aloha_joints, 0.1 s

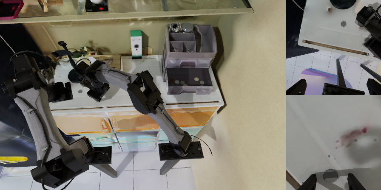R joints 53 133 119 -66 0 -6, 293 180 14, 9 14 -99, 86 -52 0, 50. L joints 26 60 78 -84 6 13, 186 297 202, 40 8 -91, 21 -98 0, 92. Camera -178 -23 779, 52 -3 -85, -6 -100 0
[0.458, 1.042, 1.355, -1.466, 0.110, 0.228, 1.00, 0.934, 2.326, 2.083, -1.145, -0.001, -0.102, 0.54]

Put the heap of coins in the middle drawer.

[0.458, 1.042, 1.355, -1.466, 0.110, 0.228, 1.00, 0.931, 2.337, 2.047, -1.105, -0.007, -0.104, 0.49]
